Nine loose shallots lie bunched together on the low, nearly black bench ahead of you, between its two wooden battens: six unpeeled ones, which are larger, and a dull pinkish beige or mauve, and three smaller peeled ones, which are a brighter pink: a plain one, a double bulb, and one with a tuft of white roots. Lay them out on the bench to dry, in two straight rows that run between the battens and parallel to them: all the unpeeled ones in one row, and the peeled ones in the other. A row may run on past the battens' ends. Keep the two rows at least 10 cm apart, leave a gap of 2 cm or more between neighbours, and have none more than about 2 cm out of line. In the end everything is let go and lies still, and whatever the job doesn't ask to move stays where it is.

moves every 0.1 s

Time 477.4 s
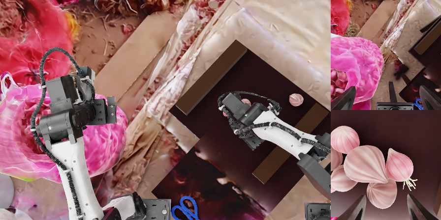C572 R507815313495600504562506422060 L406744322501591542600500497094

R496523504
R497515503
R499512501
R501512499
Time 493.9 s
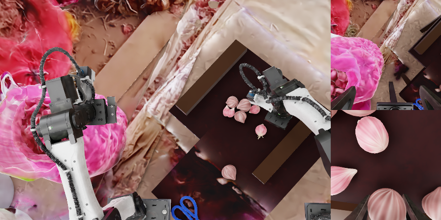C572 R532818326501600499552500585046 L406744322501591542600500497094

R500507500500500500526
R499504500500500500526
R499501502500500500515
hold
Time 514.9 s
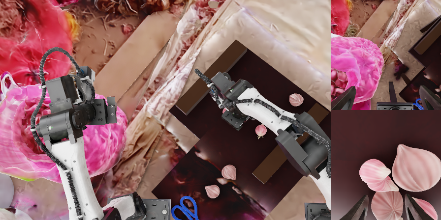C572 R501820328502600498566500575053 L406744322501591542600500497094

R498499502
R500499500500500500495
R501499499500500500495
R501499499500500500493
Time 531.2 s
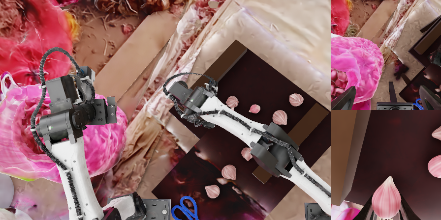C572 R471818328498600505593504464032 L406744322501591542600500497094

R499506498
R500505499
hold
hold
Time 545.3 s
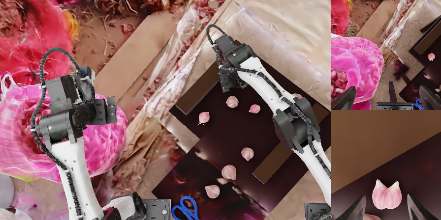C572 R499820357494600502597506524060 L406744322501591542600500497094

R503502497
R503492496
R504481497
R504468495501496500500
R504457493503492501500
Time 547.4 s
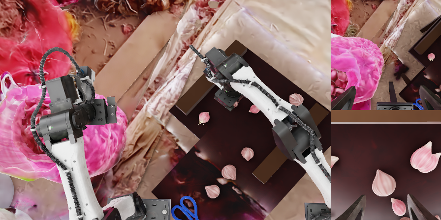C572 R497812342501600494568504573060 L406744322501591542600500497094

R497481500505497500500
R496481500505498500500
R496481500505498500500
R496482500504498500500
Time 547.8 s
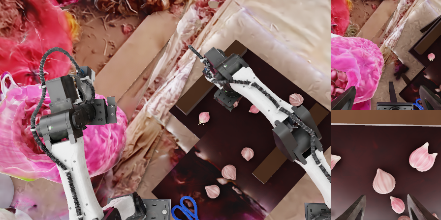C572 R496810342501600497567502574060 L406744322501591542600500497094

R498487500503499500500
R500494500
R502498500
hold
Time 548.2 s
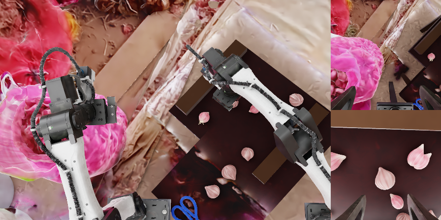C572 R496808342501600499566500575060 L406744322501591542600500497094

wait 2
R501509499
R500519498
R500529498
R499537499
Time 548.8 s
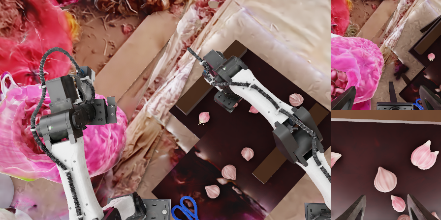C572 R497812340503600497566500575060 L406744322501591542600500497094

R496534503
R495529505502500502500
R494521505502500502500
R496518503
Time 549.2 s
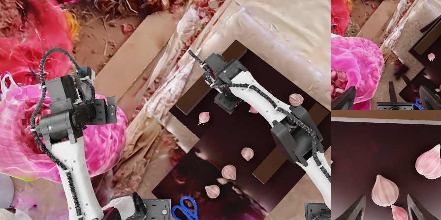C572 R496816341502600498566500575060 L406744322501591542600500497094

R498517501
R499517500
R499517499
R499515499
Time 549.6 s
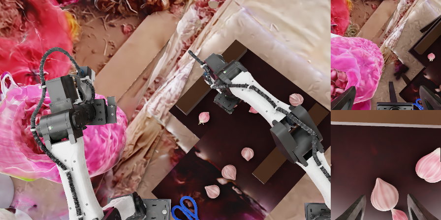C572 R496817342501600499566500575060 L406744322501591542600500497094

R500513499
R500511498
R501510497498500499495
R501508497498500499495
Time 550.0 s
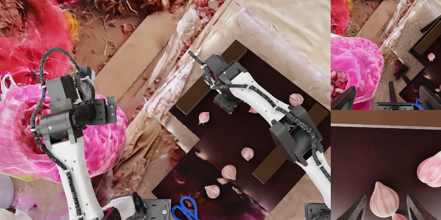C572 R496819342501600499566500575057 L406744322501591542600500497094

R501506497499500499493
R500503498499500500493
R500500499500500500493
R499499500500500501493
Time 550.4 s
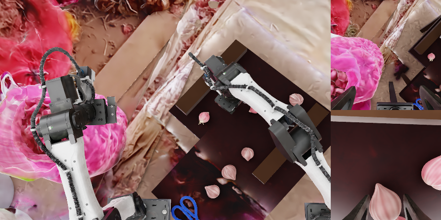C572 R496820341502600499566500575047 L406744322501591542600500497094

R499499500500500501493
R500499500500500500493
R500499500500500500493
R500498500500500500493
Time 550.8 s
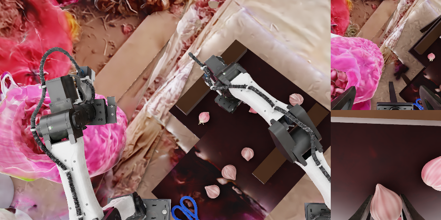C572 R496820341502600499566500575039 L406744322501591542600500497094

R500498500500500500493
R500499500500500500495
R500499500500500500495
R500487500500500500506
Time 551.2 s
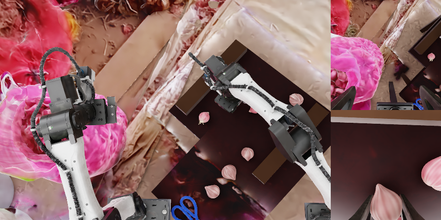C572 R496820341502600499566500575038 L406744322501591542600500497094

R500474500
R509460488500495500500
R519449476500489500500
R529455464499485500500
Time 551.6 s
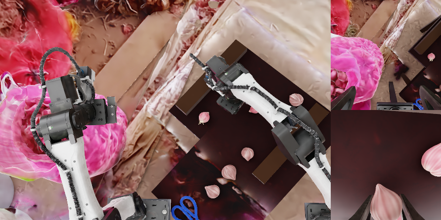C572 R499815337503600497563500578038 L406744322501591542600500497094

R530460462501483502500
R527471465502483503500
R517482479504486504500
R514486482505486505500
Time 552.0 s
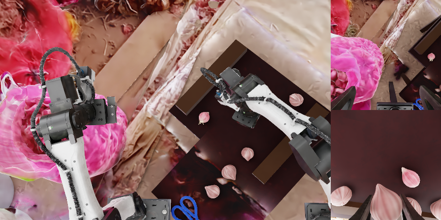C572 R510810324506600494551502586038 L406744322501591542600500497094

R515487481506486505500
R520486475505484505500
R513483483506487506500
R507493490506488506500
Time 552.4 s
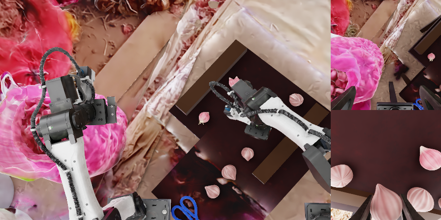C572 R517810315506600494541503591038 L406744322501591542600500497094

R504502495506489505500
R504508494505490504500
R502505496505491504500
R499499500505492505500
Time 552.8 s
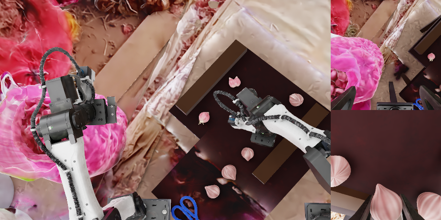C572 R520816310506600494533504594038 L406744322501591542600500497094

R496496504506494506500
R495496506506496505500
R496497506505498504500
R496497506505499504500
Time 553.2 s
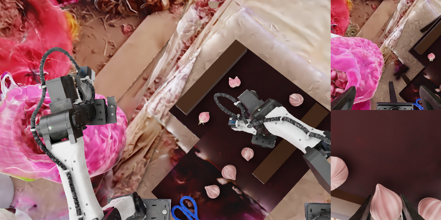C572 R520818311504600496530503595038 L406744322501591542600500497094

R496499505504499504500
R497500504503499503500
R497498504503499503500
R498497503503499502500
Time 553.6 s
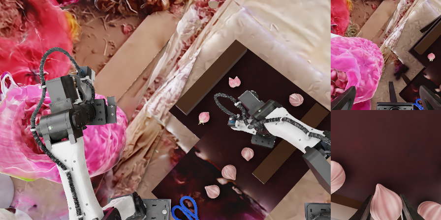C572 R520819311503600497530502595038 L406744322501591542600500497094

R499496502
R499496502
R499495502
R499495502
R499495502
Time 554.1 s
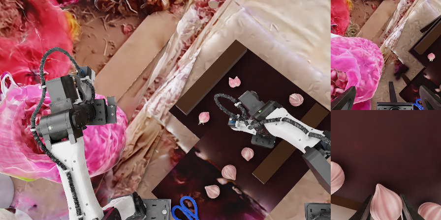C572 R520819311503600498529501596038 L406744322501591542600500497094

R499495502
R499495502
R499495501
R499496501
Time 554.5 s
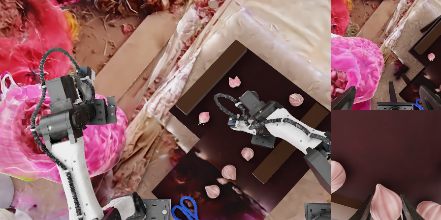C572 R519818312502600499529501596038 L406744322501591542600500497094

R499498501
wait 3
R500504500
R500508500
R500508500499500500525
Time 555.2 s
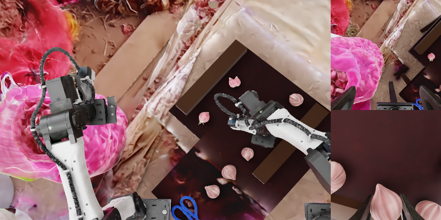C572 R519818312501600500529500596043 L406744322501591542600500497094

R501507499499500500525
R501507499499500499515
R501507499
R502506498
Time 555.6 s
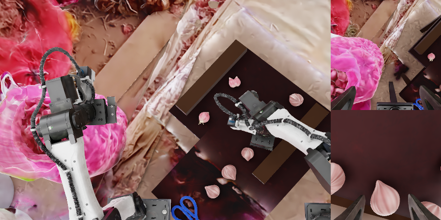C572 R519818312501600500529500596063 L406744322501591542600500497094

R502507498
R502498498
R502488498
R501470498
R501453498499499500500
R498440509501498501495
R498437517502496502495
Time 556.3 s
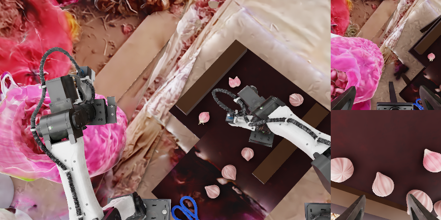C572 R517808315499600502527498596060 L406744322501591542600500497094

R498461526501496500493
R502485527499496499493
R505504525497497497494
R506512517496498496500
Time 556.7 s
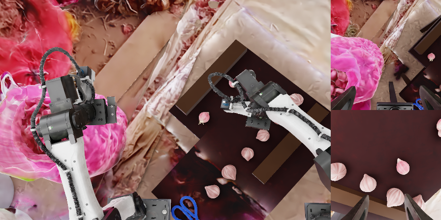C572 R514802324497600506523495597051 L406744322501591542600500497094

R504510515497498497500
R502505516
R501503518499499499500
R502504517
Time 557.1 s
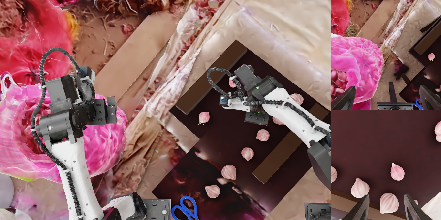C572 R514804328497600505521496598051 L406744322501591542600500497094

R503504513499499499500
R503504512
R503503512
R502504513
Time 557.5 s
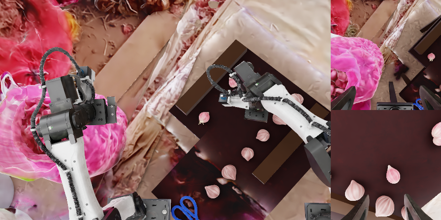C572 R513806331497600505519496598051 L406744322501591542600500497094

R502504514
R502503511
R503501509
R504500506
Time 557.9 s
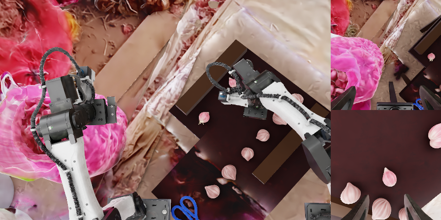C572 R513806332497600505519496598051 L406744322501591542600500497094

R504500505
R504500505
R504500505
R504500504
R503501500
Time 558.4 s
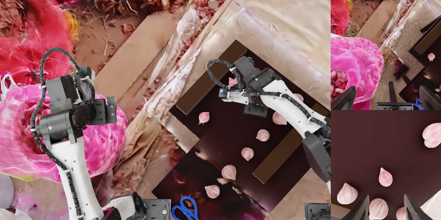C572 R513806334497600506520495598051 L406744322501591542600500497094

R502501498
R502501497
R501500498
hold
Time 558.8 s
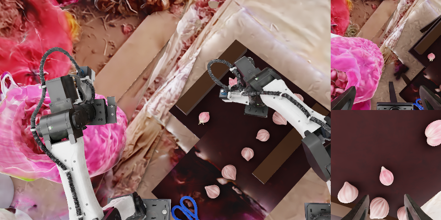C572 R514806334498600504520496598051 L406744322501591542600500497094

hold
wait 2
R499510501501499501500
R500520502
R499532503
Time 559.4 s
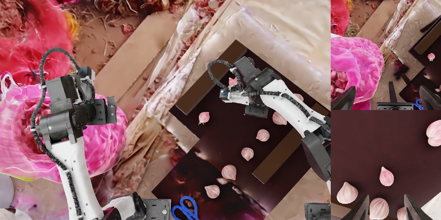C572 R514807334498600504520496598051 L406744322501591542600500497094

R499542503
R499538505
R498530506503500502500
R497516508504501502500
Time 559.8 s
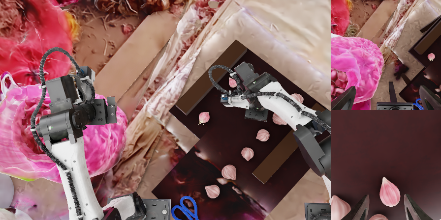C572 R514818333499600502519498598051 L406744322501591542600500497094

R497510506504501502500
R498507505503501502500
R499507503
R500507502
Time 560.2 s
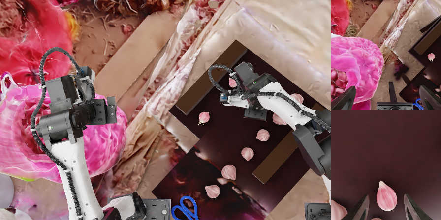C572 R514819334498600504519496598051 L406744322501591542600500497094

R500507501
R500505501
R500503501
R500501501501500500495
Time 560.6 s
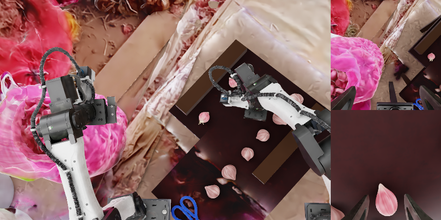C572 R514820335497600505519496598050 L406744322501591542600500497094

R500501500500500500495
R500500500500500500493
R500500500500500500493
R500500500500500500493
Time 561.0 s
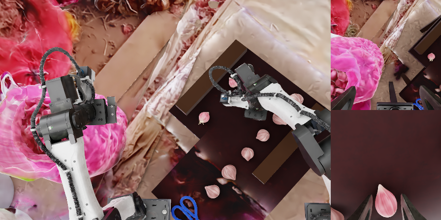C572 R514820335497600505519495598040 L406744322501591542600500497094

R501500499499500500493
R501500499499500500493
R501500499499500500493
R500500499500500499493
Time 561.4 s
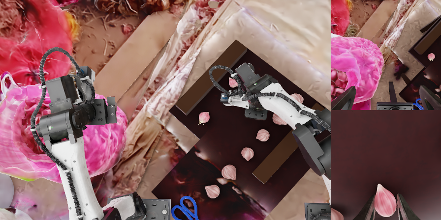C572 R514820335497600505520495598030 L406744322501591542600500497094

R500500499500500499493
R500500499500500500493
R500500499499500500493
R499500499499500500493
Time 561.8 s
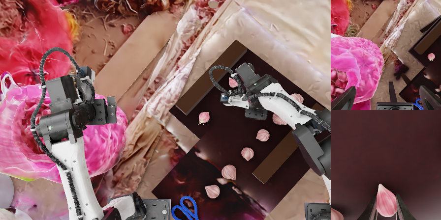C572 R514820335497600505520495598025 L406744322501591542600500497094

R500500499500500500495
R500499499500500500495
R500490499500500500506
R500480499
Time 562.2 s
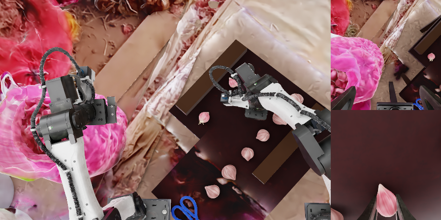C572 R514820335497600505520495598025 L406744322501591542600500497094

R490466502
R480451506
R466456511
R460473507
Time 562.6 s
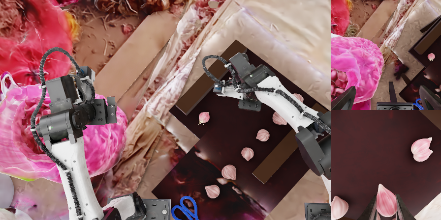C572 R507808341494599510520492598025 L406744322501591542600500497094

R462494499495500497500
R464505497494500495500
R465504500495501496500
R466499502497501498500
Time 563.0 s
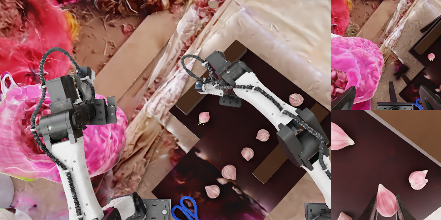C572 R493810344496600506519494598025 L406744322501591542600500497094

R478497498498501498500
R488504494498502498500
R494510493497502497500
R492513497
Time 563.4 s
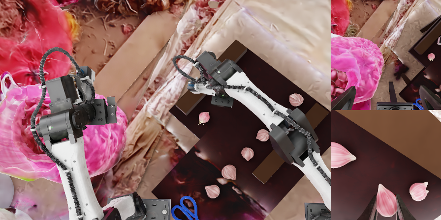C572 R489813344497600505520496598025 L406744322501591542600500497094

R490513498
R491508497
R492504497
R493502498
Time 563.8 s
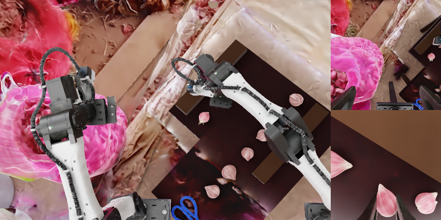C572 R488817344498600503521497598025 L406744322501591542600500497094

R494503499
R494506499
R494509499
R494509499
R494506500
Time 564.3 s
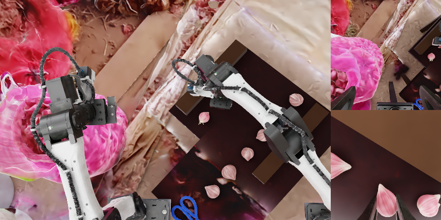C572 R488818344498600503521498598025 L406744322501591542600500497094

R494504500
R494503500
R494504499
R494503500
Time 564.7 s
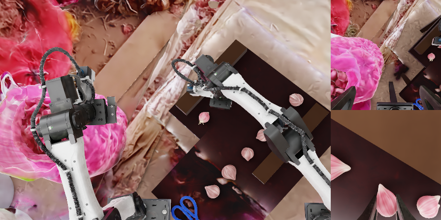C572 R487819344498600503521497598025 L406744322501591542600500497094

R495503499
R497502499
hold
hold
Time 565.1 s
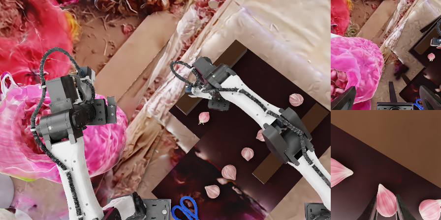C572 R486819343498600504520497598025 L406744322501591542600500497094

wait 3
R501504501
R501508500
R501507500500500500526
R500505501500500500526
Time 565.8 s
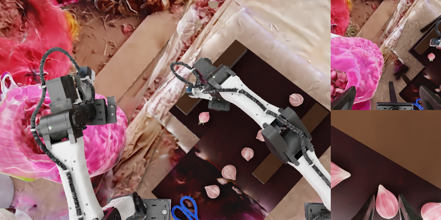C572 R486821343498600504520496598042 L406744322501591542600500497094

R500501501501500501515
hold
hold
hold
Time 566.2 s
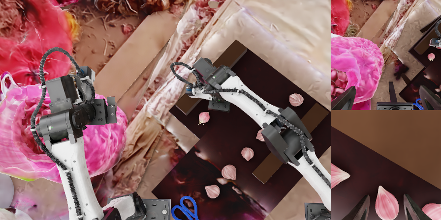C572 R486821343498600504520496598050 L406744322501591542600500497094

R501489499
R502479499
R503458498
R503437497
R514422494501500501520
R527418489500500500520
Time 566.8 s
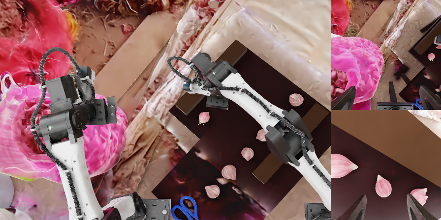C572 R486810344497600506520495598064 L406744322501591542600500497094

R529438486498499498528
R541441485499499499518
R554446486499499499510
R559449486499499500507
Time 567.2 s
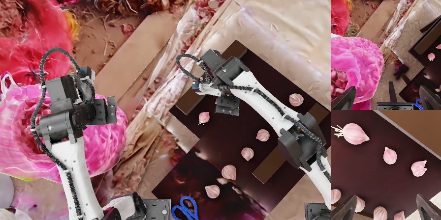C572 R497799339500600502521498598088 L406744322501591542600500497094

R549449492502499502506
R537457493503498503500
R527467491502497502500
R522472492501497502500
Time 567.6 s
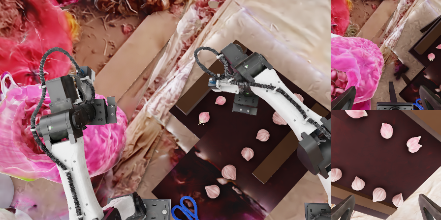C572 R507790337499600503522497598092 L406744322501591542600500497094

R520473494502497502500
R519473495502498502500
R517473494502498502500
R515474495502498503500
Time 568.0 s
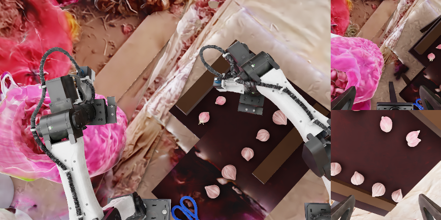C572 R511788337499600503521497598092 L406744322501591542600500497094

R515476494501498502500
R515476494
R515475493
R514476492
